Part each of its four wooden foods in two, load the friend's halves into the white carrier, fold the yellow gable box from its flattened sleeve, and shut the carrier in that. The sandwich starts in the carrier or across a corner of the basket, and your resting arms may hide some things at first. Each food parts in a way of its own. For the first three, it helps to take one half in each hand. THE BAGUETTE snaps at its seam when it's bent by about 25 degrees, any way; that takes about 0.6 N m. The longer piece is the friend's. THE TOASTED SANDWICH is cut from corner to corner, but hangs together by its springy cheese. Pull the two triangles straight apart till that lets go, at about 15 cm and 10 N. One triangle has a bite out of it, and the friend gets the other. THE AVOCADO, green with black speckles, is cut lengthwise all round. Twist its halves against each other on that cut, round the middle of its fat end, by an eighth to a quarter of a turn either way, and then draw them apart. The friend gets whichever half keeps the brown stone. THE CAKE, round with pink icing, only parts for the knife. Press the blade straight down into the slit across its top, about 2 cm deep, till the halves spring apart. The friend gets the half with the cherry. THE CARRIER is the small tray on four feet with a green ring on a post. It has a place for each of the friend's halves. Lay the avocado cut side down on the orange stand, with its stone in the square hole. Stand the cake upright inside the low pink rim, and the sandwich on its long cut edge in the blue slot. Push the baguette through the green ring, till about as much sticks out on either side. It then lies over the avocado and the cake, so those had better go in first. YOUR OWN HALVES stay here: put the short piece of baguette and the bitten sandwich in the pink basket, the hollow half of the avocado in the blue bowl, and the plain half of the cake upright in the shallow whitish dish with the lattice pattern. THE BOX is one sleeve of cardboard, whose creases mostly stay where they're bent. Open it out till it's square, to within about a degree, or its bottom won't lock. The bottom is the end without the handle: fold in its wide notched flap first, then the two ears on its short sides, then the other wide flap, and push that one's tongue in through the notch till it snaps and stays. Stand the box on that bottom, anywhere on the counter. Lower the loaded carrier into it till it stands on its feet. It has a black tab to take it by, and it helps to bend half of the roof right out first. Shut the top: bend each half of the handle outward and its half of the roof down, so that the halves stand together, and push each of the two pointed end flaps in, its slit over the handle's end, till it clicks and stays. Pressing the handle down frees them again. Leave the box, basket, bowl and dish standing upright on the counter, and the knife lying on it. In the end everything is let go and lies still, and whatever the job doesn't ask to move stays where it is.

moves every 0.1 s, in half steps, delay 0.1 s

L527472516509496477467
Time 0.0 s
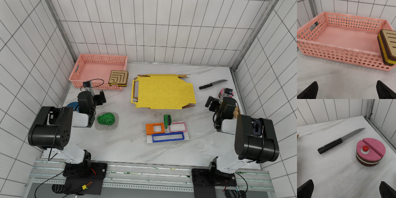C556 R600695386525543587595506470092 L422692398492536593599492512093

L552444531517492457467
L575416542522490437482
L581392547528488426500
L575386540527486420500
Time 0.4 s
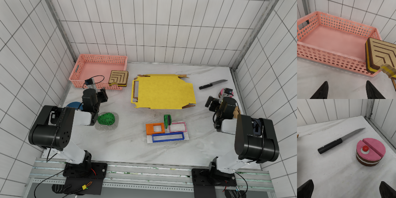C556 R600695386525543587595506470092 L432686401498532595596474511061

L574388532525486418500
L573394522521486417500
L573394516519488417500
L571402508515490415500
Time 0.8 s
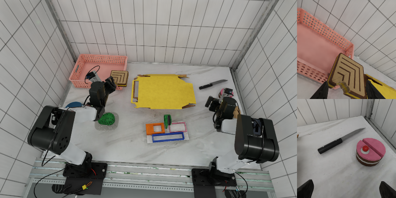C556 R600695386525543587595506470092 L446672406505521598579439509061

L566410504515492413500
L562440498511494413500
L560464494507496413500
L543514489503496420500
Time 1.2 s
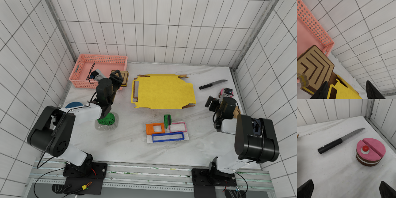C556 R600695386525543587595506470092 L458663406511513598549413506061

L531558488500496426500
L507600476496494440500
L490612465495494450500
L484584473499494458500
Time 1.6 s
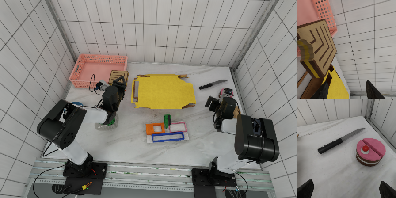C556 R600695386525543587595506470092 L463676402514516598521403512061

L485554487506496462500
L495512512512496471500
L502490528513498479500
L502476528513500485500
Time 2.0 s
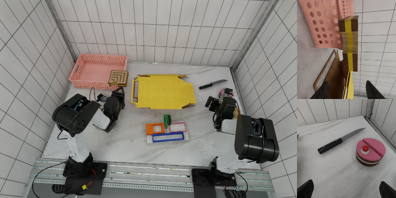C556 R600695386525543587595506470092 L461690399514518597508402517061

L503470524511500489500
L503478514510502493500
L504486508506502496500
L504488508506502496500
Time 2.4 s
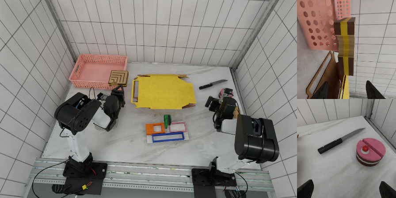C556 R600695386525543587595506470092 L461688401514514598504401514061

L502490508
L502492508
L502492508
L502494508
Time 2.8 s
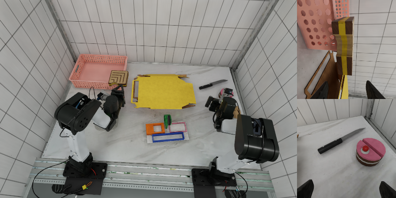C556 R600695386525543587595506470092 L461688401514513598503401513061

L502494508
L502494508
L502494508
L502492508
L500492508
L500492506
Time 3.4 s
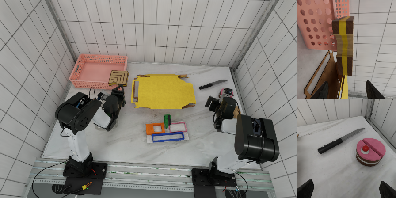C556 R600695386525543587595506470092 L462688402515513598503401513061

L500494504
L502494504
L502496504
L500496502
hold
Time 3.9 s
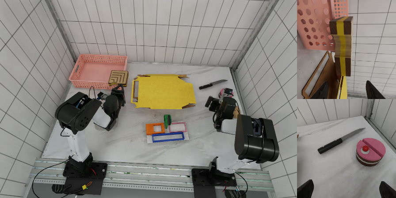C556 R600695386525543587595506470092 L462687402515512598502401512061

hold
L501500518500498500500
L504502536500496500500
L504502532
L502508532
L500514526494498502500
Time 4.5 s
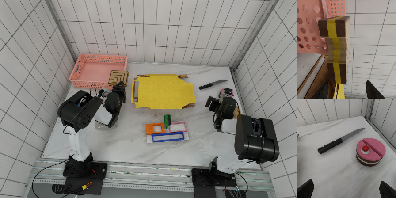C556 R600695386525543587595506470092 L463686407514510599501400509061

L500518530494498502500
L501516520494498502500
L501516516494498502500
L499516516494498502500
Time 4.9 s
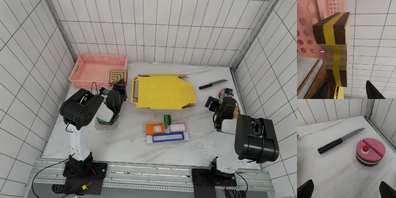C556 R600695386525543587595506470092 L463686411513510599501400510061

L499514520
L499514520
L501514518
L503514514
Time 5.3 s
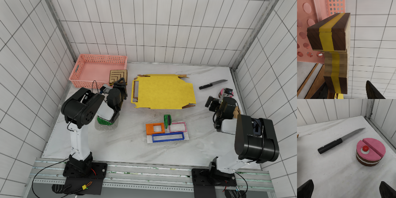C556 R600695386525543587595506470092 L463687414512510599501400510061

L503514510
L500514504
L500514502
L500514502
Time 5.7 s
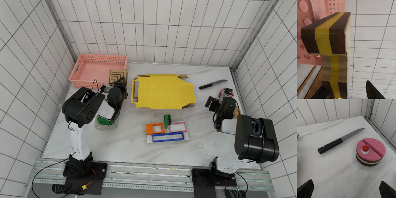C556 R600695386525543587595506470092 L463687415512510599501400510061

L500514502
L500514502
L500512502
L500512502
L500510500
L500508500
L500508500
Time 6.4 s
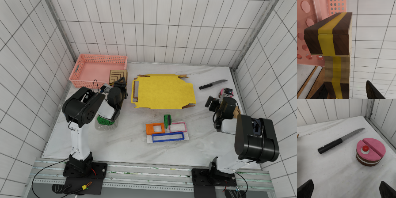C556 R600695386525543587595506470092 L463688415512511599501401511061

L500508500
L500506500
L500508500
L500508500
L500506500
L500506500
L500508500
L500506500
L500506500
L500506500
L500506500
L500506500
L500506500
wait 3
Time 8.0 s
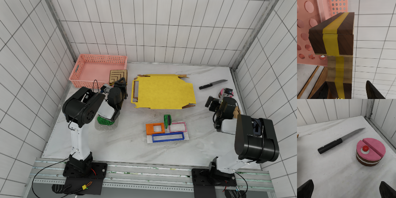C556 R600695386525543587595506470092 L463688415512512599502401512061

hold
L500502500500502500460
L500502500500502500460
R473470520505498516473 L500464500504502500460
R444440539510494531473 L500424500506500498472
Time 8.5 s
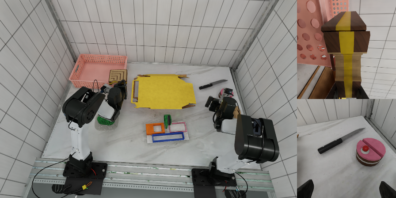C556 R600695386525543587595506470086 L463689415513513598502401512029

R419404553515492545485 L510386501511506511472
R411374555519494553500 L522352503517512521473
R410374538516494559500 L543358507528522540490
R409388522506494562500 L561382510535532554490
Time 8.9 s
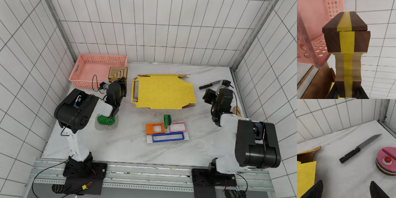C556 R588682394513540591594525475066 L464680415515515598508401514028

R408400504500494562500 L569420508536534566490
R405398494498494560500 L568440506538534570490
R407394480496494560500 L574436503544536571490
R410390471494494558500 L578428501552536571490
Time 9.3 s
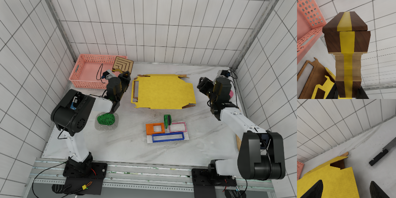C556 R573665396498538592584550481066 L472673418527511596537407500028

R415388459492494559500 L578420497558536571490
R419388449492494559500 L578410495564536568490
R424394436487492557500 L576406493570534566490
R428396428485492557500 L574402490574532564490
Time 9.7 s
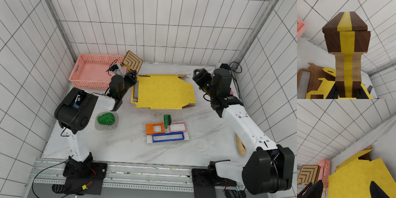C556 R560648391484537591569571483066 L482671418541508591564426478028

R433398418483492555500 L573400486578532561490
R436400408483492553500 L571396482582530559490
R443416415481492549500 L571394480585530555490
R447430427481494545500 L569394476587528553490
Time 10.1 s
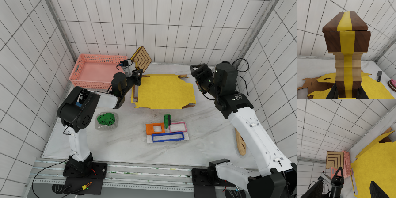C556 R549633380470536588550585483066 L491666418555503584576458451028

R462464464484496531500 L566396472589526551490
R474490494489500519500 L564396468591524549490
R488498505493502510500 L562398466595524546490
R492494506496502506500 L560398464597522544490
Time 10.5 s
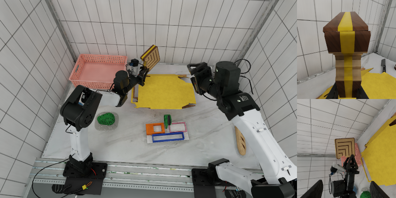C556 R542628375462537585538590478066 L500661416567497574574496433028

R498486502 L558402462599520542490
R500478498504500504500 L556404459599520540490
R500478498504500504500 L553406457600518536490
R500478498504500504500 L551408455600518534490
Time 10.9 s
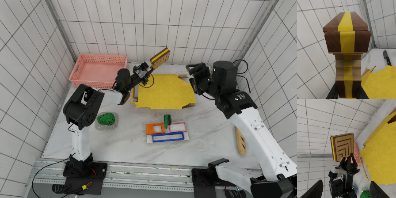C556 R542629376462539584537590475066 L508656413577490563561538431028

R500478498 L547412453602516530490
R500478498504500504500 L545414451602514528490
R500478498 L539420454596512524490
R500478498 L535424454589510519490
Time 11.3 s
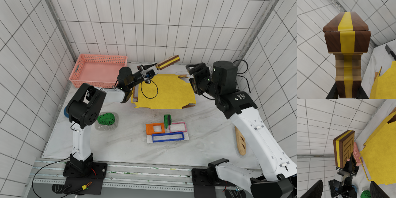C556 R542629376462538584536590475066 L514652409585484550544572447028

R500480498 L528430460575508511490
R500488498 L520438467560506506490
R500496498 L513444475544504499490
L507448482532502496490
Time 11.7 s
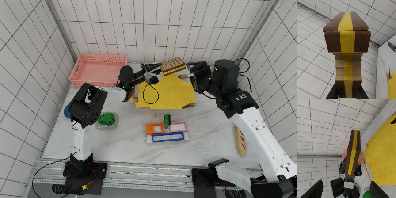C556 R542627376462536585535591477066 L518649405590481539533588467028

L505450486526502492490
L503452486521500491490
L503452488517500491490
L503452488517500489490
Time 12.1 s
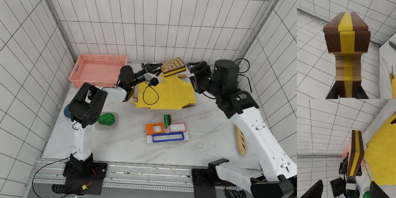C556 R542627376462536585535591477066 L519648404591481537531591471028

L503452488515500489490
L503452488515500489490
L503452488515500489490
L503452488515500489490
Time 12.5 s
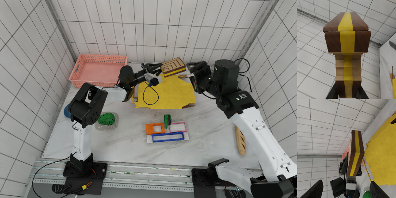C556 R542627376462537585535591477066 L519648404591480537531591472028

L503452488515500489490
L503452488515500491490
L503452488515500491490
L501456490513500491490
L500460492511500491490
L500460492511500491490
